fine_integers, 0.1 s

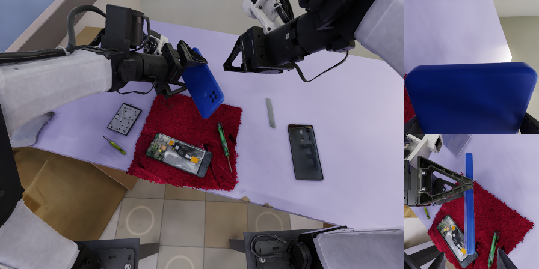R 355 -97 216, 31 54 -78, 33 -83 -45, 46. L 414 -8 127, 31 -79 -53, 16 -51 85, 84. Camera 50 -3 556, 42 -4 -91, -5 -100 2
35537,-9738,21638,-25315,-3173,-5438,4582,41351,-779,12665,21071,3560,2458,8358

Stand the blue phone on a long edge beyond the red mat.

35378,-8557,20521,-25128,-2988,-4957,4470,40698,-1127,13600,20495,3988,2052,5986
